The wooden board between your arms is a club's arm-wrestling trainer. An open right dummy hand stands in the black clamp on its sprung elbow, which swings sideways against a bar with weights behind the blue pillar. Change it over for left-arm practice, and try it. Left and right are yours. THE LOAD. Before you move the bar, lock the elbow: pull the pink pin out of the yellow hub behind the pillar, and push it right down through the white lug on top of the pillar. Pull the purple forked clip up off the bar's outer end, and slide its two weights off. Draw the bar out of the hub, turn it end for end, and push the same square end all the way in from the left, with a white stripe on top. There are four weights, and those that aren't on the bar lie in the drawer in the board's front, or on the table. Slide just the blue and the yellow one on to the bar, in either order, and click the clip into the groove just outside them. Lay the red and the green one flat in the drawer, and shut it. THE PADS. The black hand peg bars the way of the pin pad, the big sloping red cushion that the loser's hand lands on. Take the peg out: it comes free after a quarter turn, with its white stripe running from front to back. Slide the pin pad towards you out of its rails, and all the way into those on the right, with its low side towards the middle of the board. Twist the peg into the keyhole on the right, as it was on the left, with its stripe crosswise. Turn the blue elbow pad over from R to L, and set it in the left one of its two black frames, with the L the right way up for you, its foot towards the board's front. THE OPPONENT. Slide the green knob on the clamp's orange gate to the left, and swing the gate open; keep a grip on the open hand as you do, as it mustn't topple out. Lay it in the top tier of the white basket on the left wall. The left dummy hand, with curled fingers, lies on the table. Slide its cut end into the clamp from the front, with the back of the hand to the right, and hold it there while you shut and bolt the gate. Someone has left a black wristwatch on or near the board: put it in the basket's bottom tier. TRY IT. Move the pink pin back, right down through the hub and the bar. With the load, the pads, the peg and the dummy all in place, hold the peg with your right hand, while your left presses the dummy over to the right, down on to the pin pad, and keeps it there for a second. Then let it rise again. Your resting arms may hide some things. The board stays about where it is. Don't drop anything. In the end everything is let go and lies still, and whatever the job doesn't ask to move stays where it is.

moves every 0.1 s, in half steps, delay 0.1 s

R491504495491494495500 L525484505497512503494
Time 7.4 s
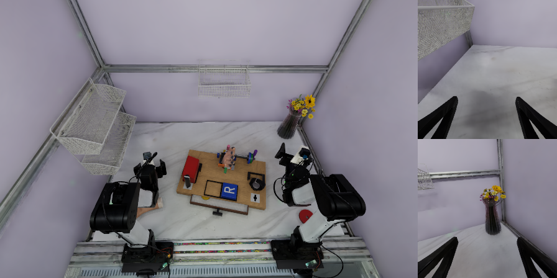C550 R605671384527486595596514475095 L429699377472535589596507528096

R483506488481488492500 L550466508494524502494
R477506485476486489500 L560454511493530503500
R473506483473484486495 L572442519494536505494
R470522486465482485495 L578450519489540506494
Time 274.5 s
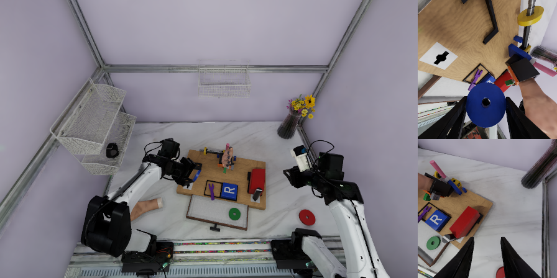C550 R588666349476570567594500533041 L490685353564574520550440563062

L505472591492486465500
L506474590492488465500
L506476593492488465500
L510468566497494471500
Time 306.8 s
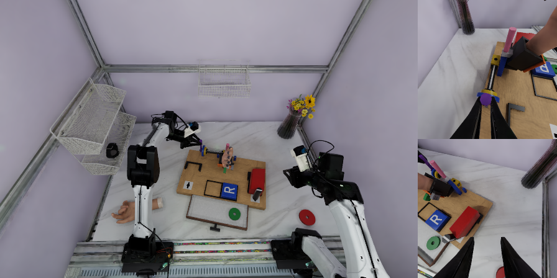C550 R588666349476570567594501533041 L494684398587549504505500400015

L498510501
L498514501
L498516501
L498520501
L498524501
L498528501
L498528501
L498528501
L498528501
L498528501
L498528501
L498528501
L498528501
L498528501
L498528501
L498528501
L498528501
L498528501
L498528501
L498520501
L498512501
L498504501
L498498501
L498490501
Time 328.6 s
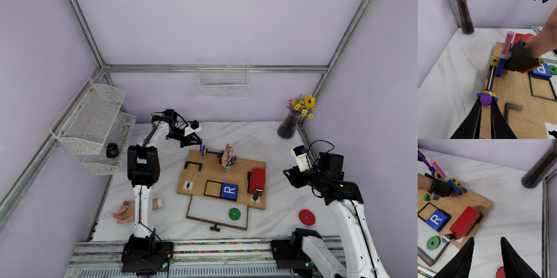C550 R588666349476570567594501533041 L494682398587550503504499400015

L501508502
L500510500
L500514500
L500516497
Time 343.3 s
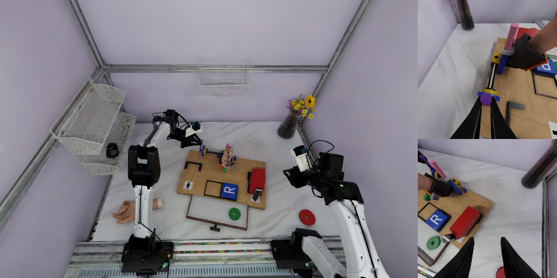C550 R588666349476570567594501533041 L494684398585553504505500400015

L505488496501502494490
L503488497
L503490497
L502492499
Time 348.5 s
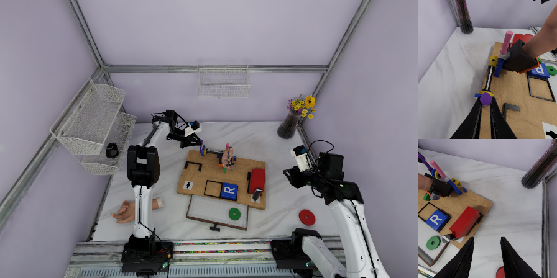C550 R588666349476570567594501533041 L494683397587550502504497400015

L496502508
L498502507
L496502508
L498502507
L498502507
L498502507
L497500505
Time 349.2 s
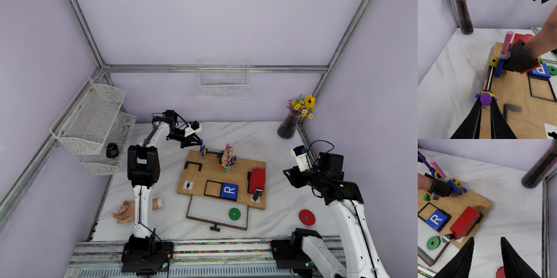C550 R588666349476570567594501533041 L494683397587550503504498400015

hold
hold
hold
L502496499
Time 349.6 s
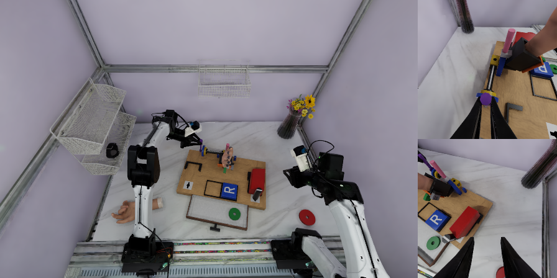C550 R588666349476570567594501533041 L494683398586551503504499400015

hold
L501496502
hold
L501496502
L503496500
L501498502
hold
L501500502
hold
L503504500
L502508499
L500510500
L502514499
L502518499
L502520499
L500520497
L500518497
L502516496
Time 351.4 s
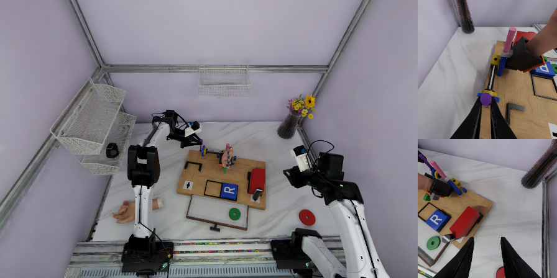C550 R588666349476570567594501533041 L494684398586551504504500400015

L502514496
L501514494
L500510497
L500510497
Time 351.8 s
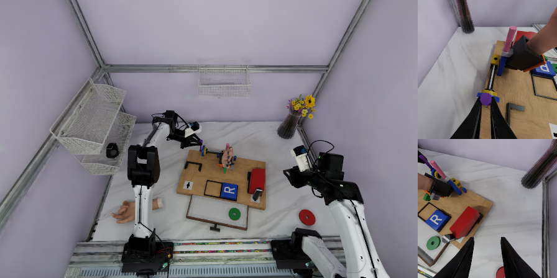C550 R588666349476570567594501533041 L494684398586550504504500400015

L502510496
L502510496
L502510496
L502508496
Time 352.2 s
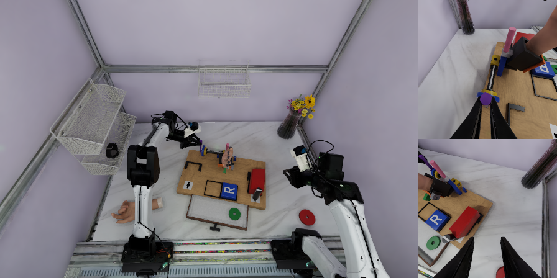C550 R588666349476570567594501533041 L494684398587548504504500400015

L502510496
L502510496
L502510496
L502508496
L500502497
L500496497
L500488497
L499482498
L497476500
L497472500
L497472500
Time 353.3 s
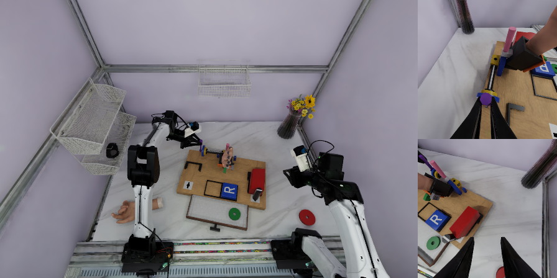C550 R588666349476570567594501533041 L494684398587550503504500400015

L496476501
L497482503
L497486503
L497490503
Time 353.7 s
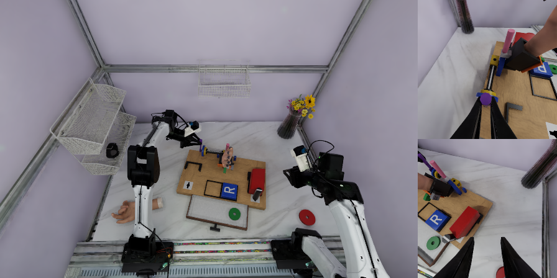C550 R588666349476570567594501533041 L494683398586550503504499400015

L498492504
L498496504
L498498504
hold
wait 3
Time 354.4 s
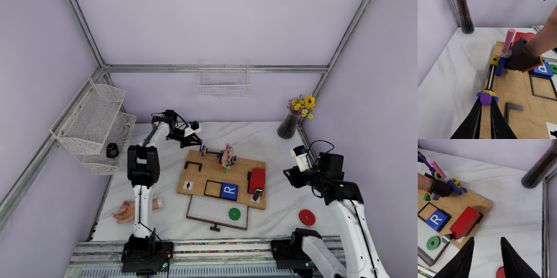C550 R588666349476570567594501533041 L494683398586550503504499400015

hold
L498496501
L498496501
L498494501
L498496501
L498496501
L498496501
L498496501
L500496500
L500496500
hold
L498498501
hold
L498502501
L498506501
L500508500
L500512500
L500514500
L500518500
L502518499
L502518499
L499516498
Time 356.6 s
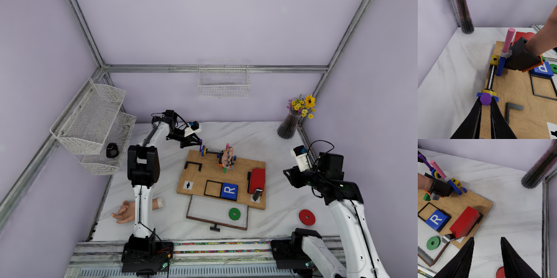C550 R588666349476570567594501533041 L494684398586550503504499400015

L499516498
L499516498
L500514497
L500508497
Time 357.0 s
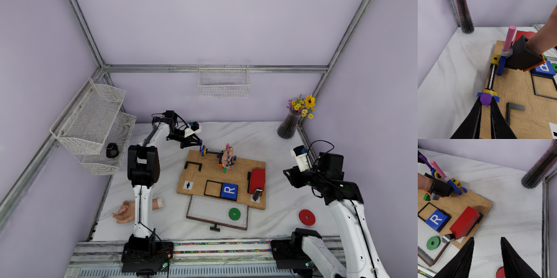C550 R588666349476570567594501533041 L494684398586550503504500400015

L500508497
L497508497
L497508497
L499508498
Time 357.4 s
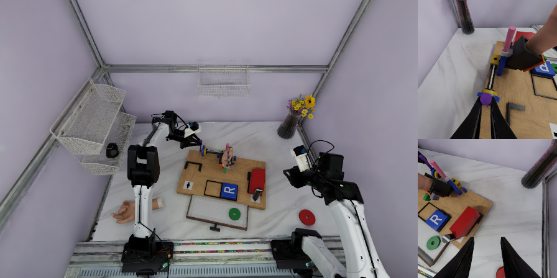C550 R588666349476570567594501533041 L493684398587549503504500400015

L499508498
L498508501
L498508501
L498506501
L500506500
L498506501
L498506501
L500506500
L500506500
L500506500
L500504500
L500504500
L500504500
L500504500
L500504500
L500504500
L500508500
L500512500
L500516500
L500520500
L499524498
L499526498
L500526497
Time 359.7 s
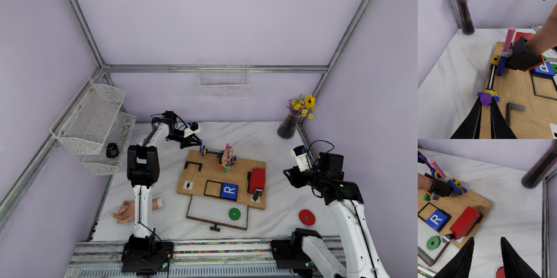C550 R588666349476570567594501533041 L493684398588548504504500400015

L500526497
L500526497
L500526497495500504490
L500526497495500504490
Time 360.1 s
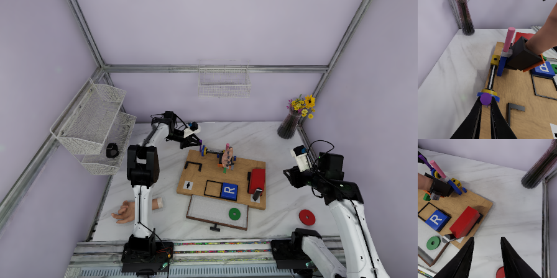C550 R588666349476570567594501533041 L493684398588548504504500400015

L500526497495500504490
L500526500
L500526500
L500526500
L500526500
L500526500
L500526500
L500526500
L500520500
L498514501496500501490
L498510501496500498490
L498504501
L498498501496500495490
L497494500495500494490
L496488501497500493490
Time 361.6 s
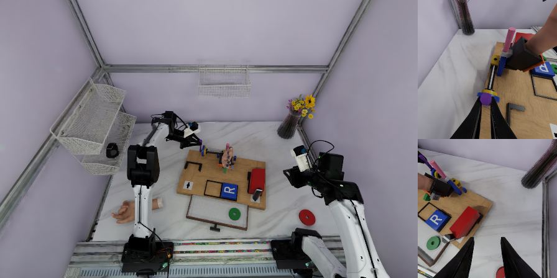C550 R588666349476570567594501533041 L493684398588548503504500400015

L496482501497500490490
L498480501497500490490
L502478499497500490490
L504478499497500490490
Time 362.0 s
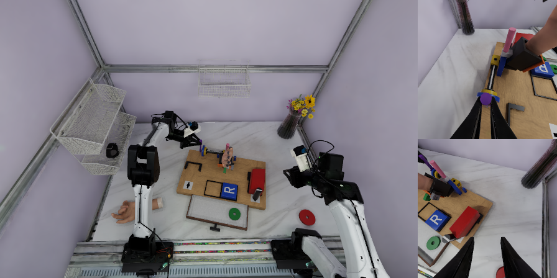C550 R588666349476570567594501533041 L493684398588548503504499400015

L504478499498500488490
L503478500498500488490
L503478500497500490490
L503478500500500490490
L503478500500500490490
L502478499500500490490
L502478499500500490490
L503480497500500490490
L504480499500500490490
L506480498500502490490
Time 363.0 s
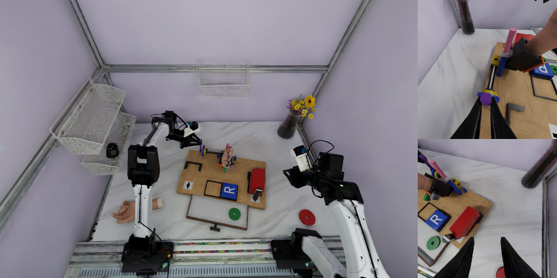C550 R588666349476570567594501533041 L493684399588548503505498400015

L505480496501502492490
L503482497502502493490
L503486497
L502488499
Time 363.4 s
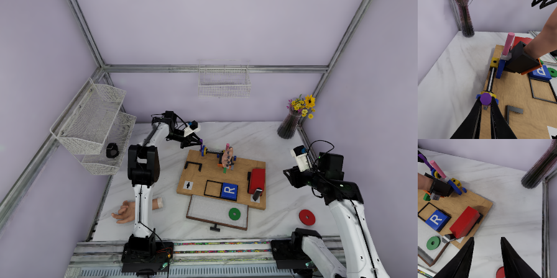C550 R588666349476570567594501533041 L494683398589545502504496400015

L500490500
L498492501
L500494503
L500494503
L500494503
L500494503
L500494503
L500494503
L498494501
L498494501
L500494500
L500494500
L500496500
L498496501
L498498501
L498500501
L498502501
L498504501
L498506501
L498508501
L498512501
L498514501
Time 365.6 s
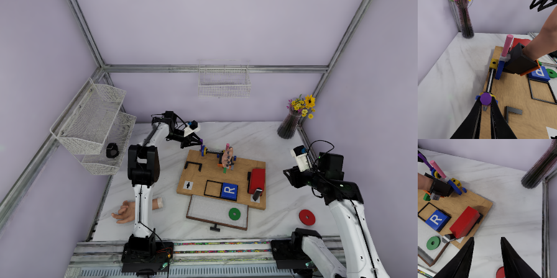C550 R588666349476570567594501533041 L494683398590544502504496400015

L498516501
L499520498
L499522498
L499520498
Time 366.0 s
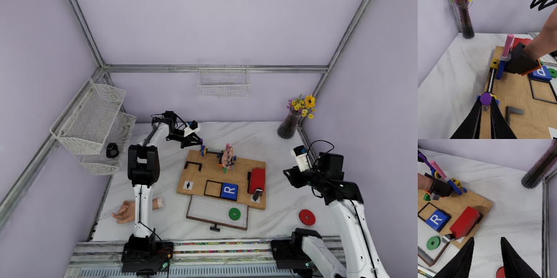C550 R588666349476570567594501533041 L494683398590544502504497400015

L499516498
L499514498
L499514498
L499514498
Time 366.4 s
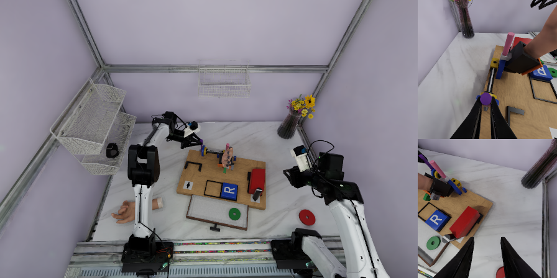C550 R588666349476570567594501533041 L494684398590544502504497400015

L499512498
L499510498
L500508500
L499506498
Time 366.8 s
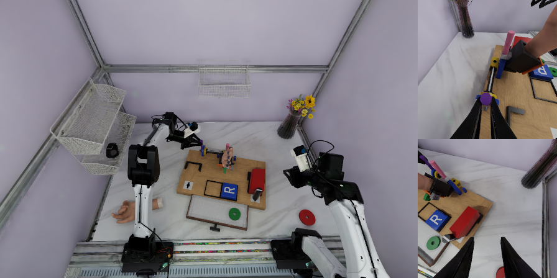C550 R588666349476570567594501533041 L494685398590544502504498400015

L499504498
L499504498
L499504498
L500504500
L500504500
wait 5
L500508500
L500514500
L500518500
L501520502
L501514502
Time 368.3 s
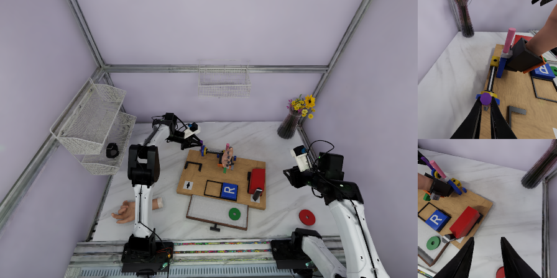C550 R588666349476570567594501533041 L494686398590544502504498400015

L501512502
L500510500
L500510500
L500512500
L500510500
L500510500
L500510500
L500510500
L500508500
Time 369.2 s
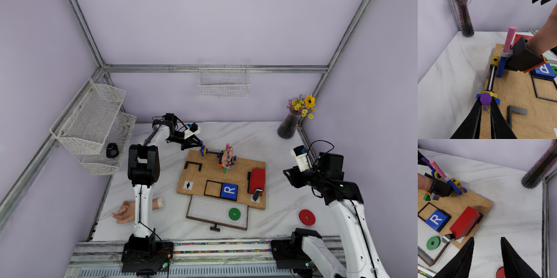C550 R588666349476570567594501533041 L494687398590544502504498400015

L500506500
hold
hold
hold
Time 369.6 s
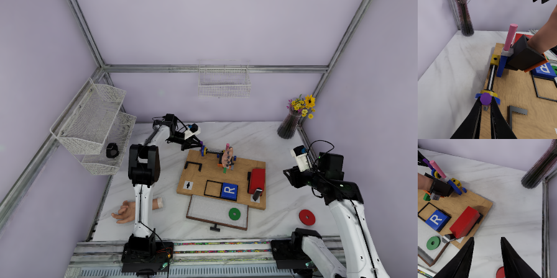C550 R588666349476570567594501533041 L494688398590544502503497400015

R515508483493514501506 L500500500502500499520
R530516468484528503506 L500500500500500500520
R545528453477540503509 L476482499500500500517
R553536444473546504506 L452460501
R555548440470548504509 L432446493503490503500
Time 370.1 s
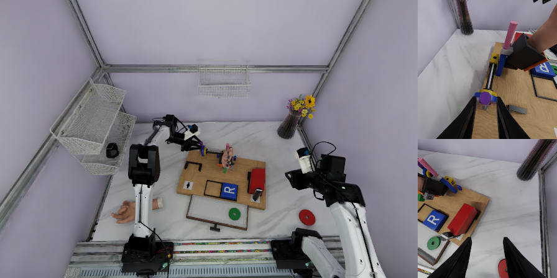C550 R592667346483573566597503522051 L493688398589545501504496400034

R552558437467548504506 L424440482501482504500
R551568436465548505509 L433440462499472508500
R551568436465550505506 L445424457504466515500
R552574434465550505509 L451414462508460516500
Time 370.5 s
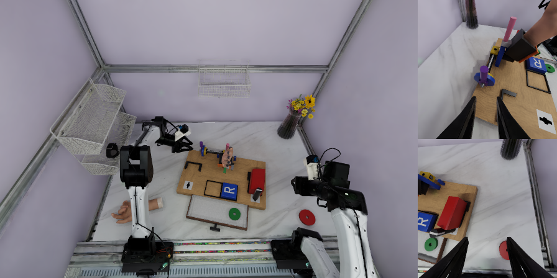C550 R600673338496581559600506498062 L481687393587548507514489402034

R552574434468548505506 L450416476512456518500
R550576434470548504509 L446430482509452518500
R546574437470546504506 L441442484507450518500
R529554453477532503500 L457452494506462513500
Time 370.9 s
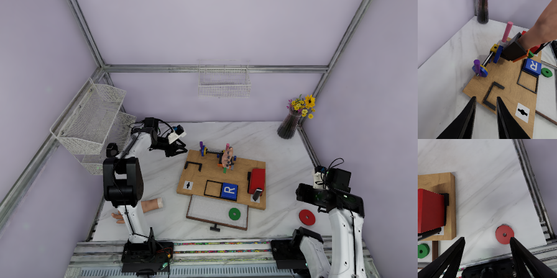C550 R608684329507589546596507473073 L475679385579557523534490407034

R530554455478530502506 L457450494506464513500
R535562454477532503506 L456452490506462513500
R530560458480530504500 L459456484506466513500
R528560462481528502506 L459450484507468512500
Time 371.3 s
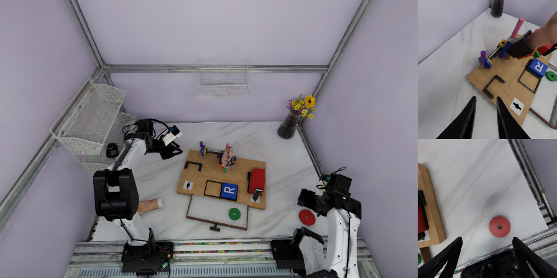C550 R613693323511593535590506456080 L469677381569563534551490414034

R527552470484524500506 L462448492510470512500
R529552469484524500500 L463458489509472511500
R526546471484522500500 L468460490508474509500
R518532481489514499500 L476462496511482507500
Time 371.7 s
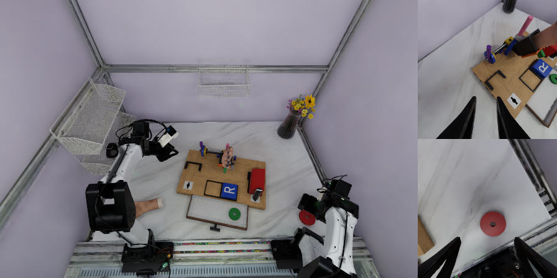C550 R616701318513596526583503445085 L464674378561568542562493422034

R511518488493508498500 L476462496511482507500
R507510492496506498500 L475462495508482507500
R504508489496504498500 L475460495511482507500
R501508489494504499500 L477458493511484507500
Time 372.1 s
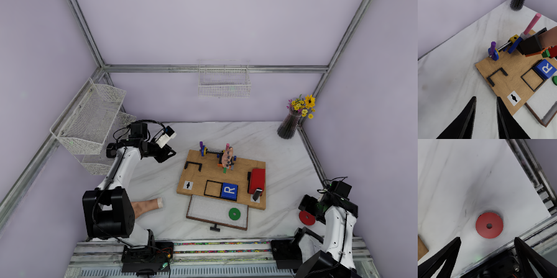C550 R618703318515596524582502442085 L462673376556570545567494426034

R500508487494504499500 L480460491509484505500
R500508490 L478462489508484507500
R499506493 L478466489507484505500
R499502496 L482468491508488504500
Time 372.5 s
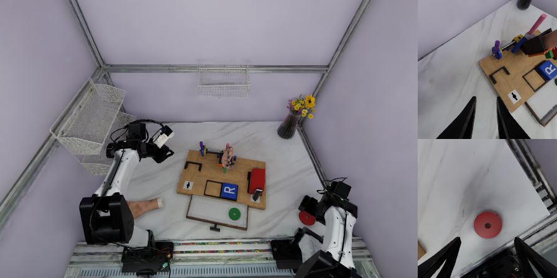C550 R618703317516596523581501441085 L459671375551571548572496431034

L486470496508490504500
L490472498510494502500
L493470501510496502500
L494470499511496501500
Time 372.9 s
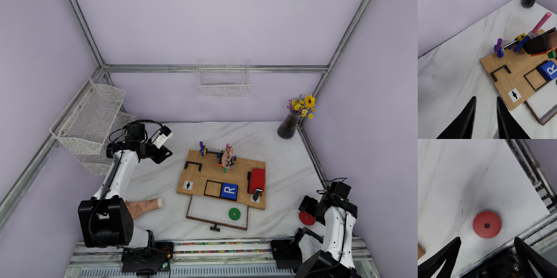C550 R618704316516596522580500440085 L458671374547573550575496434034

L496468501511496501500
L496472501510498500500
L497480503508498501500
L498490507
